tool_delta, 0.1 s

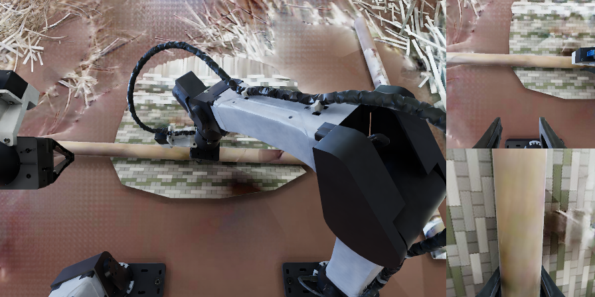R -57 520 234, -25 97 3, 3 -2 100, 37. L -271 319 136, 0 88 47, 100 0 0, 42. Camera 564, 1 90 43, 100 -1 0

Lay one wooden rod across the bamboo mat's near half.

R497493518504499498463 L500499500501500500499
